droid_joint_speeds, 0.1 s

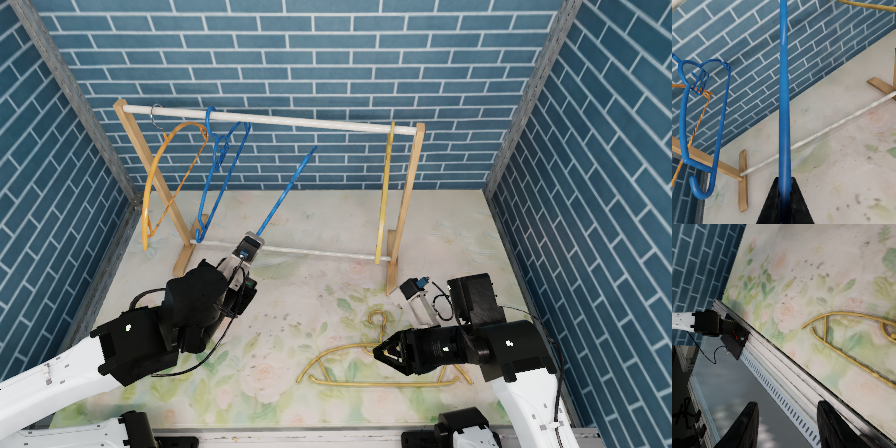R joints 10 44 53 -74 -46 0, 120 -163 239, 18 75 -63, 43 -64 -64, 41. L joints -58 61 58 -21 -43 11, 263 96 321, 93 -21 -29, -33 -83 -45, 7. Camera -135 -65 881, 65 -1 -76, -1 -100 1

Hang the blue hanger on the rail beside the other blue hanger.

[0.03, -0.01, 0.00, 0.02, 0.01, 0.04, 0.54, 0.08, 0.19, 0.37, -0.25, -0.02, -0.67, 1.00]
